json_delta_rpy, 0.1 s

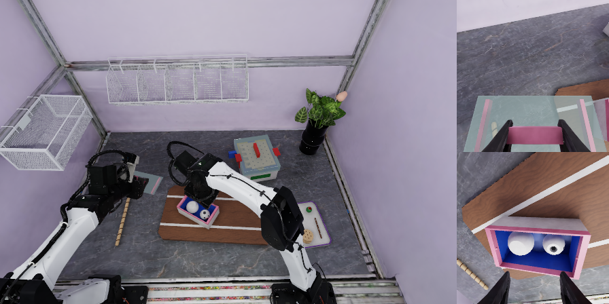R 287 36 120, 12 16 -98, -52 -83 -19, 52. L 349 254 169, 74 -20 -64, -27 -96 -1, 46. Camera -118 -63 881, 64 -1 -77, -2 -100 -1

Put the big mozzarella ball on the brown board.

{"right": {"position": {"x": 0.5, "y": 0.8, "z": -4.6}, "grip": 0.56}, "left": {"grip": 0.01}}
